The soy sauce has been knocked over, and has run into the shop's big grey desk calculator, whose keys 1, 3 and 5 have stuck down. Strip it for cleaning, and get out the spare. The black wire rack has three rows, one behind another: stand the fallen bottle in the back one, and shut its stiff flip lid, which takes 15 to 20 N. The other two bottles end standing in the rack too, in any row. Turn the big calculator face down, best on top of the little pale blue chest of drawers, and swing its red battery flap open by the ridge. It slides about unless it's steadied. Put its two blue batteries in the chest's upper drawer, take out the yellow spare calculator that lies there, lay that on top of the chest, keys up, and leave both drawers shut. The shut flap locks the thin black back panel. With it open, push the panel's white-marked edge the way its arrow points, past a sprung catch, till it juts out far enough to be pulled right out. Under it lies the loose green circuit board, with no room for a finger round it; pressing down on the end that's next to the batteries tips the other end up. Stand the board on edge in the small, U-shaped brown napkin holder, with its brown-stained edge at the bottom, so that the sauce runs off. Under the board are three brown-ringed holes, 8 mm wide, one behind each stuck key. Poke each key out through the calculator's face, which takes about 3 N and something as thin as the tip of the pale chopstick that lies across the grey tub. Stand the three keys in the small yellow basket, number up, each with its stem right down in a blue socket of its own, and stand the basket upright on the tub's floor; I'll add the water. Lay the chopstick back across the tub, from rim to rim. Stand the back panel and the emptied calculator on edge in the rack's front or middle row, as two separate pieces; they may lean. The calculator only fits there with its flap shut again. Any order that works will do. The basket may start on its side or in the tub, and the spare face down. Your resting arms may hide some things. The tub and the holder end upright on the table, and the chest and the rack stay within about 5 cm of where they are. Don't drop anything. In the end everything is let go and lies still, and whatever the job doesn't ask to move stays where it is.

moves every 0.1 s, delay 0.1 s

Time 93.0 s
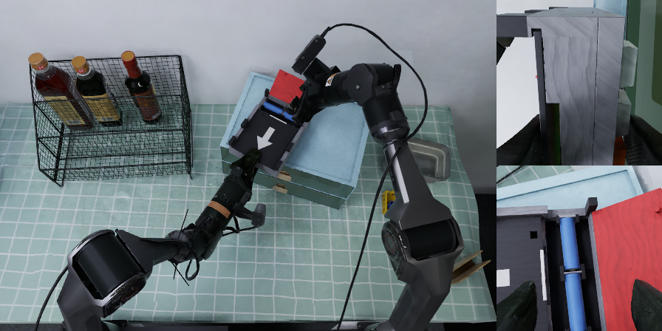C565 R527667367461582541559489580053 L508689344549498587501600501043

R493507495
R493504495
R493503496501498502500
R493504496
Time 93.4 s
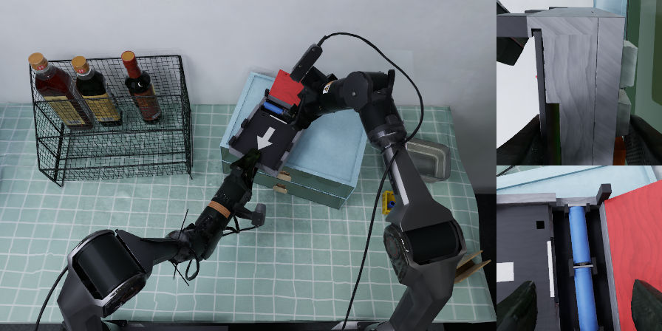C565 R527671366460583540559490580053 L508689344549498587501600501043

R494504496
R494502496
R495499497
R495497498
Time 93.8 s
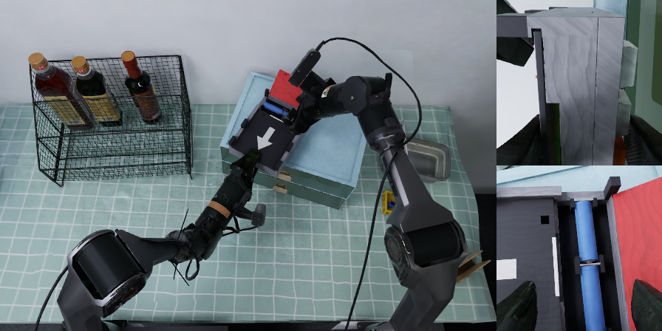C565 R526674365460583539558490581053 L508689344549498587501600501043

R495496498
R495496498
R495496498
R496497499
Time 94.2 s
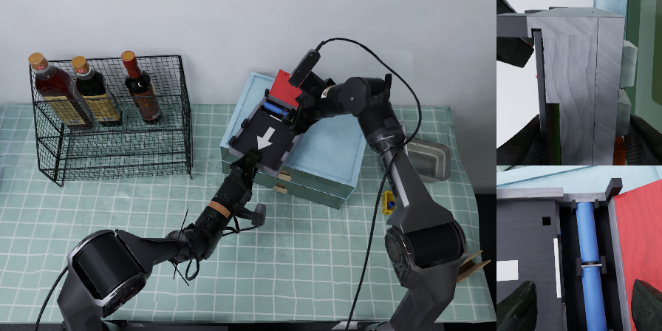C565 R526674365459582539558490581053 L508689344549498587501600501043

R497498499
hold
hold
hold
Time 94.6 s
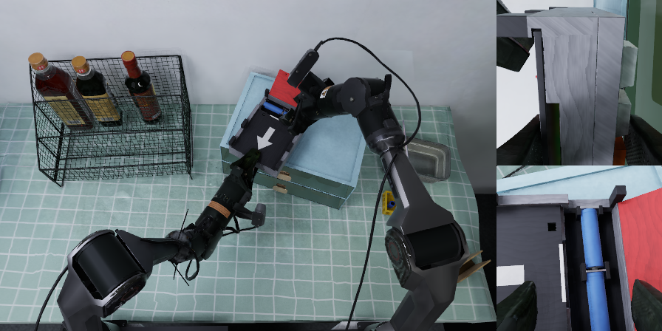C565 R525673364458582540557490581053 L508689344549498587501600501043

hold
L500500500500500500514
L500500500500500500514
L500500500500500500512
L498498502
L498497503
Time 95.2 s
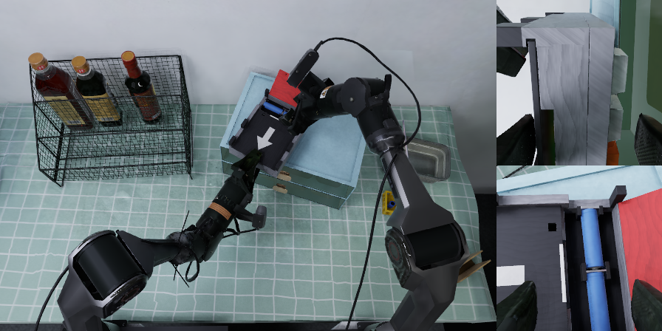C565 R525673364458582540557490581053 L509690343550499587500600501056

L498497503
L498498503
L498497503
L499497502
L494498492
L490499485
L488499481
L489496482
